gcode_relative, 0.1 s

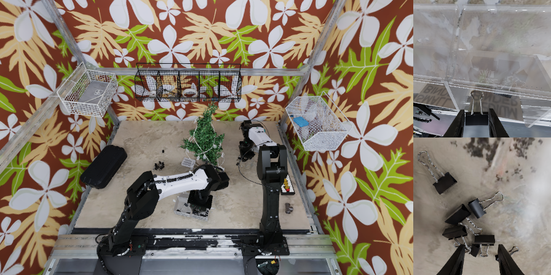R 445 -274 27, 0 1 -100, -100 -5 0, 39. L 134 -8 67, -23 24 -94, -23 -95 -18, 24. Camera -116 -51 891, 64 0 -77, 0 -100 0

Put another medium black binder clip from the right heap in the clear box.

T1 G91 G1 X-0.2 Y0.1 Z-1.4 A0.0 B0.0 C0.0 S39.5
T2 G91 G1 X-0.2 Y0.3 Z-2.8 A0.0 B0.0 C0.0 S11.7
